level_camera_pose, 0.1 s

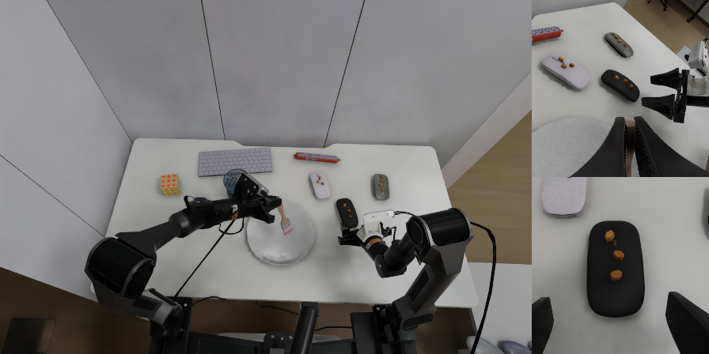R 293 969 386, -15 64 75, 98 0 19, 80. L 33 809 392, 84 42 35, 53 -45 -72, 5. Camera 1029, 0 86 50, 100 0 0
R573742346485564575598500519080 L508702348584542535553455428005

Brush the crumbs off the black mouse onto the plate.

R574742348486562577598500519079 L508702348584542535553455428000
